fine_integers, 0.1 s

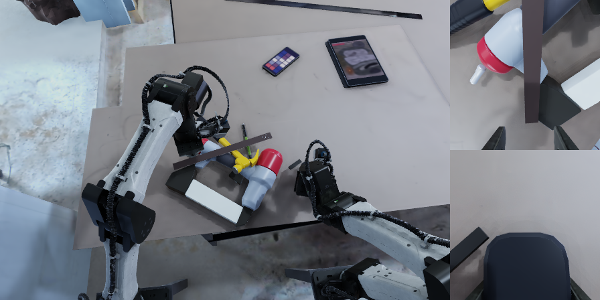R 305 -254 36, 62 -18 -77, -26 -97 3, 60. L 391 107 148, 0 0 -100, -98 -21 0, 41. Camera 80 26 791, 42 -2 -91, -10 -100 -2
30476,-25381,3598,28280,-3581,10245,5983,39124,10709,14840,-24451,19703,87,4098

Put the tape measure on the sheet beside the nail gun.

30782,-25127,3359,28327,-3689,10583,1908,39124,10709,14840,-24451,19703,87,4037
